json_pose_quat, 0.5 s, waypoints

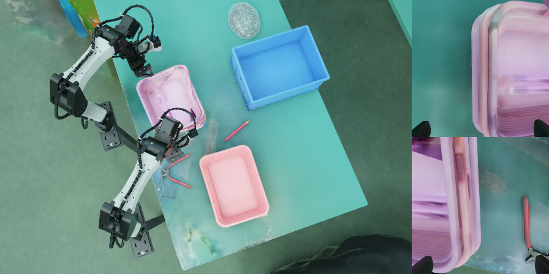R 256 48 143, 20 21 -96, 8 -98 -20, 92. L 248 370 165, 35 -17 -92, 11 -97 22, 94. Camera 312 -196 1362, 6 18 -98, 95 -32 0
{"right": {"position": [0.256, 0.048, 0.143], "rotation": [0.102, -0.989, -0.031, -0.105], "gripper": 0.092}, "left": {"position": [0.248, 0.370, 0.165], "rotation": [0.102, 0.977, 0.074, 0.170], "gripper": 0.094}}

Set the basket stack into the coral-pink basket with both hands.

{"right": {"position": [0.274, 0.064, 0.162], "rotation": [0.131, -0.979, -0.026, -0.157], "gripper": 0.093}, "left": {"position": [0.248, 0.365, 0.160], "rotation": [0.122, 0.976, 0.071, 0.168]}}
